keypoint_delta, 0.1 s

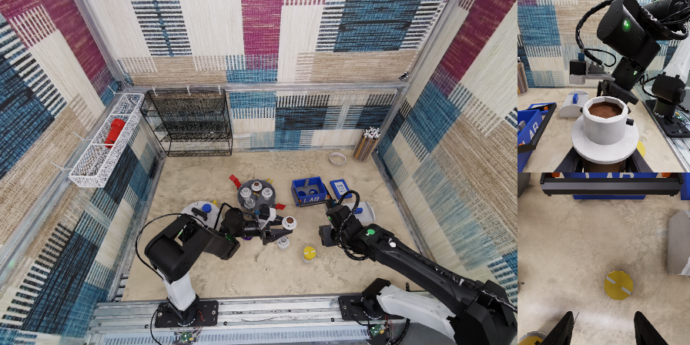R 246 787 354, -11 85 51, 98 2 18, 55. L 89 708 338, 100 -5 3, 3 0 -100, 36. Camera 882, -1 78 63, 100 1 0

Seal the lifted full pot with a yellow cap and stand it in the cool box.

R506531521491491513500495511 L500499500499501514500501486
